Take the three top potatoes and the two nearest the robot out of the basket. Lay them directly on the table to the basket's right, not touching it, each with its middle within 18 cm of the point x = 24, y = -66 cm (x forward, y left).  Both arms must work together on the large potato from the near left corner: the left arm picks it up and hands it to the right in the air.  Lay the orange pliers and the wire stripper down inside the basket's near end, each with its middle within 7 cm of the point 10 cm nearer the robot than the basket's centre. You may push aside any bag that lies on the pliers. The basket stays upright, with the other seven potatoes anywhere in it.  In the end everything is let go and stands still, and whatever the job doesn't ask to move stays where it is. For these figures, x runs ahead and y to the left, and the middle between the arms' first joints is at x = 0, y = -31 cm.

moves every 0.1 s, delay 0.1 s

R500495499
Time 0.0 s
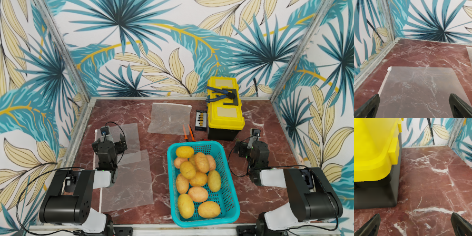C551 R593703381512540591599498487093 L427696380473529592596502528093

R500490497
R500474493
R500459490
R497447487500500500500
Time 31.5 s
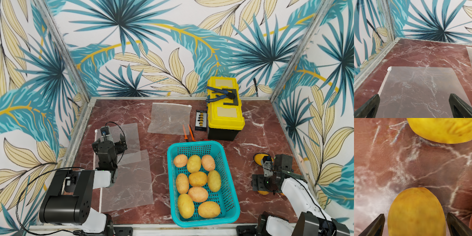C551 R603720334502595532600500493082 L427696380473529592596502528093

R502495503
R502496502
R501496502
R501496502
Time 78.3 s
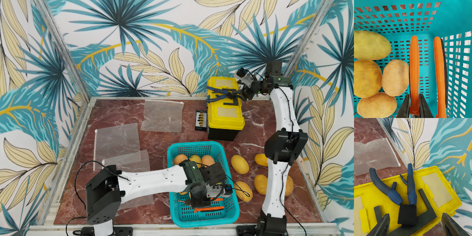C551 R576662431437555555548472583068 L533699310528596500504499400011

R500504504501498502500 L507471500502500489490
R500505503 L506476501502500491490
R500502500 L505486501501500495490
L503497500
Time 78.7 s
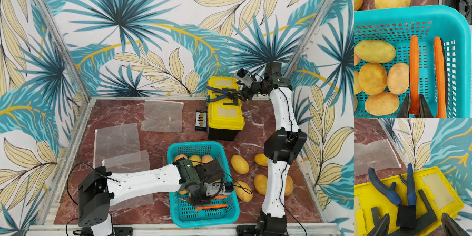C551 R576664432435553554547472584068 L534691310537593502504501400011

L502501500
L502501501
R500498499 L502501501
R500497499 L502501501
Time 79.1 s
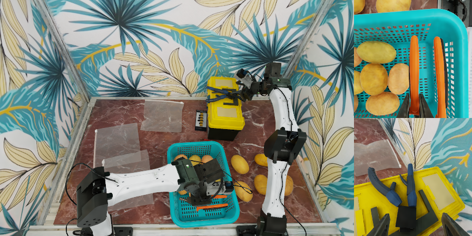C551 R575664432434553553546473584068 L534691310537593502504501400011

R500496499 L501502500
R500496499 L501503500
R500496499 L500504500
R500496499 L500503500
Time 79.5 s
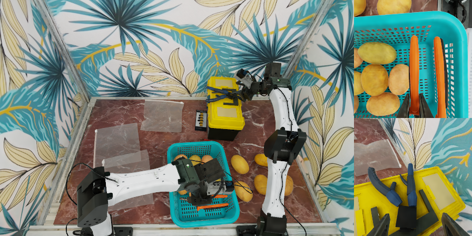C551 R575664432434553553546473584068 L535691310537593502504501400011

R500496499
R500496499
R500497499
R500497499
R500497499
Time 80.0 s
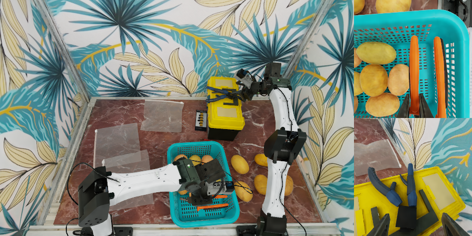C551 R575665432434553553546473584068 L535692310536593502504500400011

R500496500
R500497500
hold
hold
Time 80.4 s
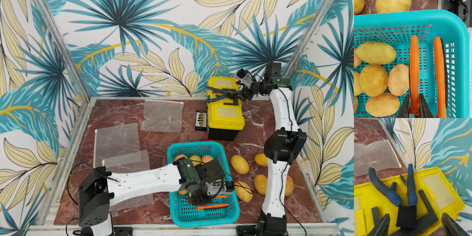C551 R575664432434553553546473584068 L535692310536593502504500400011

R500501500499501499492 L501506499
R500503501497503499492 L502512498
R500510501493506498495 L505531495
R499517502490509498500 L507550492
R499526502489509498500 L505563491
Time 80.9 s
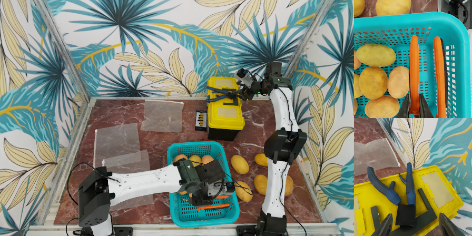C551 R577664432438556555550474583060 L536696309537593501503501400011

R497534502489507499500 L505564492
R495532502492504499500 L507548496501498498490
R495524503497502499500 L508535499502498496490
R496517503 L508523501502498495490
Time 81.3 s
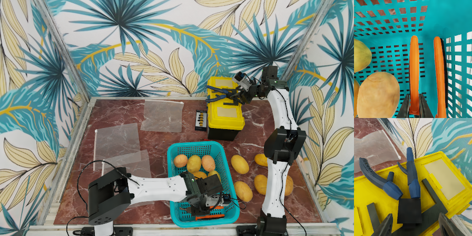C551 R577672432440560553553481582060 L535713306533594499502499400011

R496520502 L505519501502498496490
R496522503497501499500 L502518501
R496524503496501499500 L499519499
R496526502496501499500 L498518499
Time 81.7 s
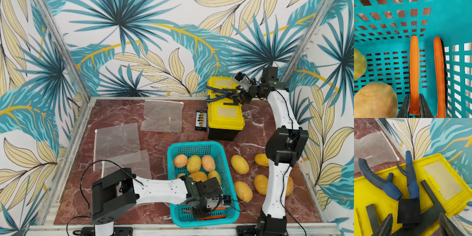C551 R577671432441558555554478581060 L538717306538593501502500400011

R496529501495501499500 L496516499
R497530501494501499500 L496513499
R496532501493501499500 L495512498
R496533501493501499500 L494511498
